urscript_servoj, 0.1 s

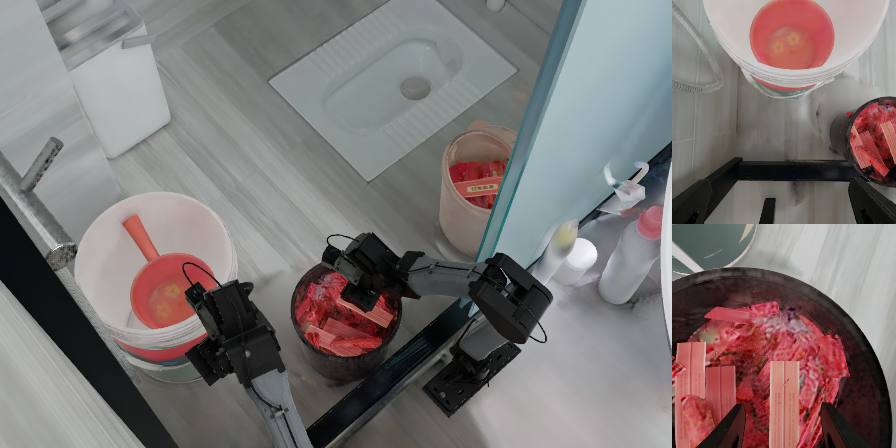R joints 13 78 32 -15 -3 -7, 290 -146 231, 47 15 -87, 34 -94 2, 51. L joints -15 77 98 -84 -8 -14, 273 167 506, 48 1 -87, 1 -100 0, 92. Camera -224 349 1874, 35 -31 -89, -66 -75 0
servoj([0.2248, 1.3571, 0.5658, -0.2627, -0.0439, -0.1159]) # right
rq_move(113) # right
servoj([-0.2666, 1.3383, 1.7172, -1.4617, -0.1344, -0.2434]) # left
rq_move(0) # left

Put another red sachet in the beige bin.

servoj([0.2377, 1.4821, 0.5078, -0.1244, -0.0388, -0.0722]) # right
rq_move(112) # right
